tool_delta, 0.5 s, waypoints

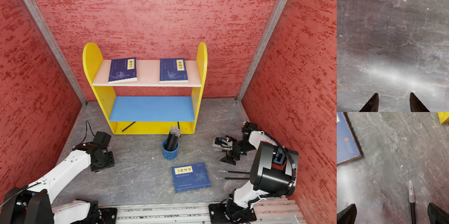R 288 789 406, -47 86 21, 25 -10 96, 93. L -315 779 333, -9 97 22, 93 1 36, 41. Camera 855, 0 75 66, 100 0 0

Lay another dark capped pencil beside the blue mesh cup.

R455529489514472500501 L500500500500500500501
